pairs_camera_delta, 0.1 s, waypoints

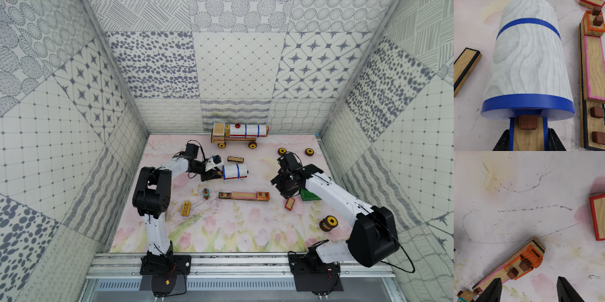R 238 175 857, -14 38 91, 62 75 -22, 50. L -44 117 951, 80 29 53, 14 76 -63, 31. Camera 894, 0 -63 -78

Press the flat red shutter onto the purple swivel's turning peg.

R: position x=+22 y=+9 z=+4 rotation rx=+5.7 ry=+5.8 rz=-9.4 | L: position x=+0 y=+0 z=+1 rotation rx=+0.4 ry=-0.7 rz=+0.1 grip=-31
